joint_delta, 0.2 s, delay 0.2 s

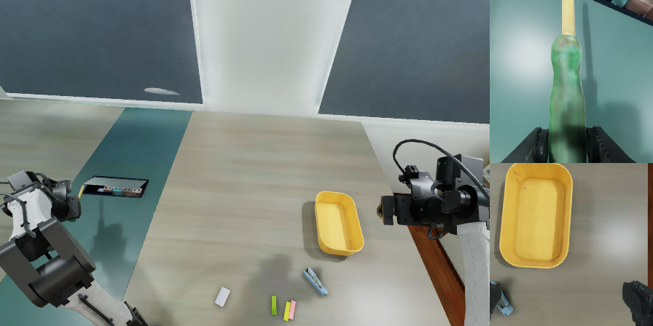R joints -12 76 99 -83 -5 -12, 277 -353 314, 50 -2 -87, 2 -100 3, 81. L joints 50 102 84 -47 12 24, 304 611 133, 41 17 -89, 38 -92 0, 22. Camera -80 39 838, 69 2 -73, 7 -100 3

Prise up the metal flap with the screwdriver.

L467501470558453399478
